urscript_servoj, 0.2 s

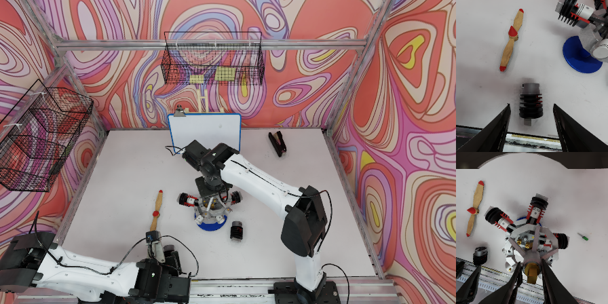R joints 49 109 105 -73 6 26, 280 -11 183, 22 8 -97, 39 -92 1, 28. L joints -93 74 34 -56 -40 -109, 102 145 69, 65 4 -76, 20 -97 11, 61. Camera -124 -58 881, 64 0 -77, -1 -100 0
servoj([0.8532, 1.9103, 1.8252, -1.2786, 0.1124, 0.4519]) # right
rq_move(174) # right
servoj([-1.6207, 1.2938, 0.5987, -0.9740, -0.6991, -1.8987]) # left
rq_move(76) # left

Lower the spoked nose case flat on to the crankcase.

servoj([0.8942, 1.9106, 1.8334, -1.2417, 0.1736, 0.5969]) # right
rq_move(255) # right
rq_move(74) # left
